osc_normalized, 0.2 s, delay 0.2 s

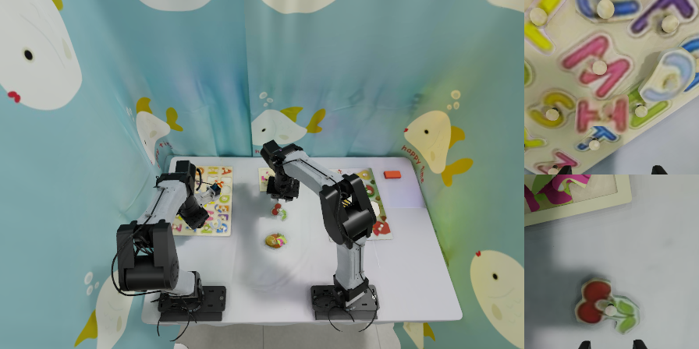R 312 -52 68, -3 -1 -100, -16 -99 1, 26. L 235 240 69, -1 0 -100, -71 -70 1, 50. Camera -115 18 930, 52 0 -85, -1 -100 0

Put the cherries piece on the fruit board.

[-0.003, -0.001, 0.006, -0.001, 0.001, -0.009, 0.46, 0.000, 0.000, 0.000, 0.000, 0.000, 0.000, -0.04]
